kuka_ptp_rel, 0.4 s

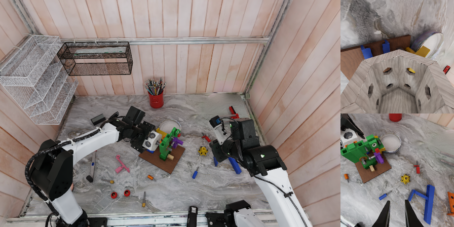R joints 13 48 62 -58 -10 -12, 232 -230 240, 60 31 -74, 47 -88 1, 19. L joints -34 101 75 -32 11 -93, 347 34 101, 29 -44 -85, 74 -45 49, 87. Camera -115 -55 858, 63 -1 -77, -3 -100 -1

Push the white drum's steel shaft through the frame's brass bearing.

L: PTP_REL {A1 -1.48, A2 0.04, A3 0.02, A4 0.19, A5 -0.78, A6 -1.37}
L: GRIP(71.7)
